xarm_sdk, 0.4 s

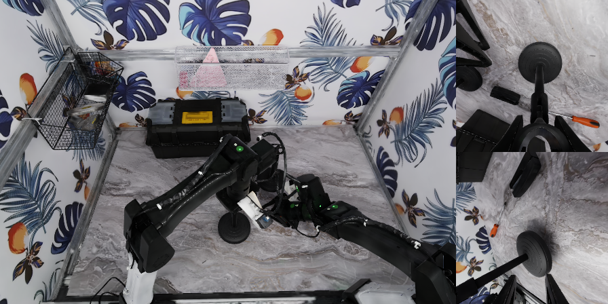R 265 -79 122, 35 66 -67, -23 -63 -74, 32. L 242 22 211, 7 0 -100, -63 77 -5, 34. Camera -118 54 883, 64 -1 -77, -2 -100 0
right.set_servo_cartesian([265.3, -79.1, 122.0, -132.1, -3.8, -24.6])
right.set_gripper_position(298)
left.set_servo_cartesian([241.5, 21.8, 211.3, -177.2, 3.1, -140.5])
left.set_gripper_position(318)

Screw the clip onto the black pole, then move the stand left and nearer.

right.set_servo_cartesian([274.0, -138.3, 135.1, -133.0, -5.7, -32.8])
right.set_gripper_position(404)
left.set_servo_cartesian([246.2, -23.4, 216.9, -173.3, 3.9, -145.4])
left.set_gripper_position(0)
